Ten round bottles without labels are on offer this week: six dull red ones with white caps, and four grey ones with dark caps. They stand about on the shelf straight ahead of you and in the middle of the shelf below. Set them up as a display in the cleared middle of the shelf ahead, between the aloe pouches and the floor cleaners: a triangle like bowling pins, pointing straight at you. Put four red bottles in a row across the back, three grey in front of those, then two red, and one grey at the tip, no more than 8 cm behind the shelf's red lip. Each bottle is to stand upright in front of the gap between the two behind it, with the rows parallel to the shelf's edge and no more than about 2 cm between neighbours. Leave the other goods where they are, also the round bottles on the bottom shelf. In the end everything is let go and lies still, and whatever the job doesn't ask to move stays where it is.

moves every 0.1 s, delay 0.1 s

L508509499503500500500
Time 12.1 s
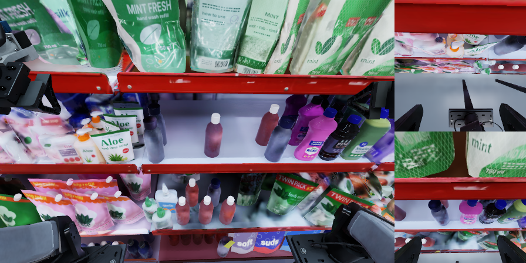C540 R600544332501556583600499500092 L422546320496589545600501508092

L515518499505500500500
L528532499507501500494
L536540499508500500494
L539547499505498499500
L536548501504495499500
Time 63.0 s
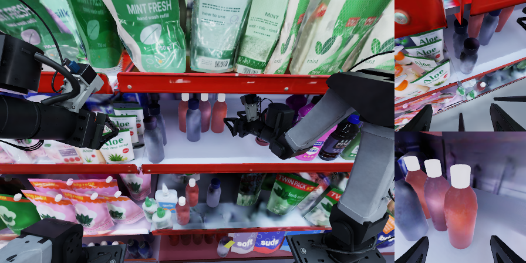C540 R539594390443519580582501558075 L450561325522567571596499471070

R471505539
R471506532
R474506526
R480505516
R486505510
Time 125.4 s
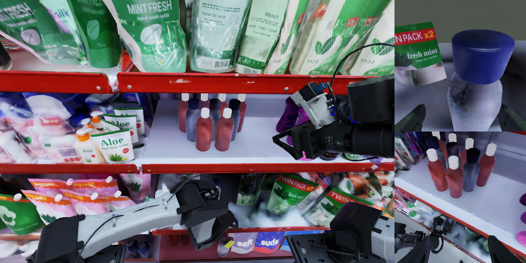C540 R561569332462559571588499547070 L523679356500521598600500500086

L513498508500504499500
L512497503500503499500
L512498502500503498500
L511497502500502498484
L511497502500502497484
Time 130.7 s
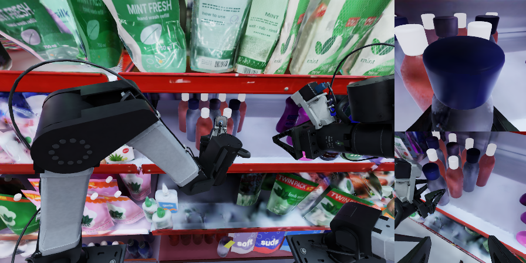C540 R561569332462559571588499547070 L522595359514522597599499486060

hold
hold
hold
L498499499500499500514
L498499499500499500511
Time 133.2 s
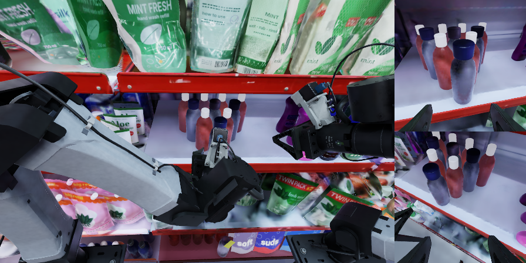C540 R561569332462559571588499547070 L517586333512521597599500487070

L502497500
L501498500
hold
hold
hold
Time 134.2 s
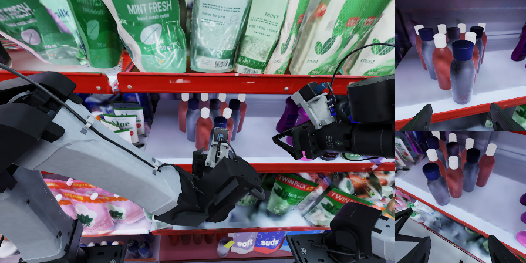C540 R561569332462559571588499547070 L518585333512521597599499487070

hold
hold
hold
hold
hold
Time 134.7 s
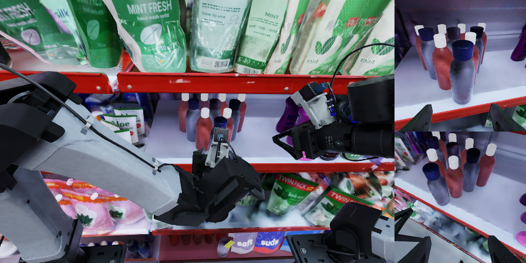C540 R561569332462559571588499547070 L518585333512521597599499487070

done
